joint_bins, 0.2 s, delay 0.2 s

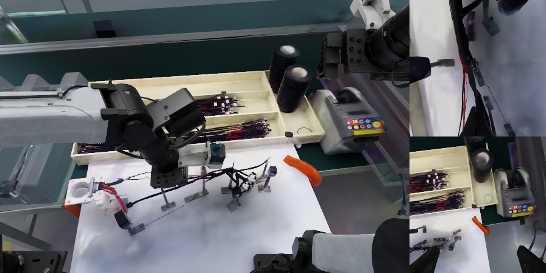R joints -13 76 98 -83 -5 -10, 275 -359 318, 49 -1 -87, -3 -100 0, 95. L joints -62 107 83 -51 7 24, 176 -55 101, 2 -27 -96, -100 -5 -1, 3. Camera -69 -106 596, 59 0 -81, 0 -100 0

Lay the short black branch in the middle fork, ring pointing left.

128 128 128 128 128 128 255 128 128 127 129 129 128 0
